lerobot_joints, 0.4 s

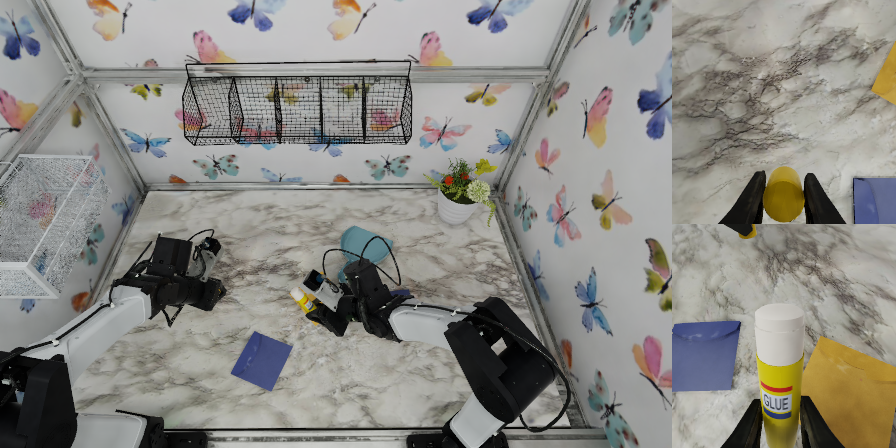R joints 34 93 41 10 -27 -18, 275 -6 80, 27 76 -59, 92 -38 -7, 24. L joints -10 79 47 -26 9 8, 317 222 98, 48 -24 -84, -37 -93 6, 25. Camera -126 -58 876, 64 0 -77, 0 -100 0
{"right_j1.pos": 33.7, "right_j2.pos": 93.4, "right_j3.pos": 41.0, "right_j4.pos": 10.1, "right_j5.pos": -27.1, "right_j6.pos": -18.3, "right_grip.pos": 26, "left_j1.pos": -9.6, "left_j2.pos": 78.5, "left_j3.pos": 46.6, "left_j4.pos": -26.3, "left_j5.pos": 9.5, "left_j6.pos": 7.5, "left_grip.pos": 27}

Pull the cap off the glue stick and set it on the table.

{"right_j1.pos": 33.7, "right_j2.pos": 93.4, "right_j3.pos": 41.0, "right_j4.pos": 10.1, "right_j5.pos": -27.1, "right_j6.pos": -18.3, "right_grip.pos": 0, "left_j1.pos": -2.9, "left_j2.pos": 83.9, "left_j3.pos": 38.0, "left_j4.pos": -13.1, "left_j5.pos": 10.1, "left_j6.pos": 14.6, "left_grip.pos": 0}
